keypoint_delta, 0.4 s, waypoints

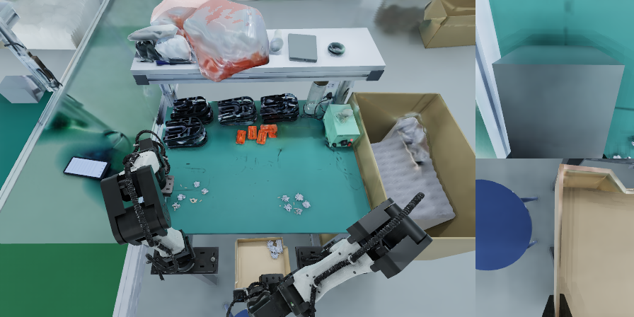R 67 852 31, -25 96 10, -4 -11 99, 2. L -294 814 341, -18 98 -2, 98 18 0, 43. Camera 844, -1 86 51, 100 2 0

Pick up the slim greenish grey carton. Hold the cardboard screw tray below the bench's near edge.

R497547503488497501489499492 L500503499456492498542508498
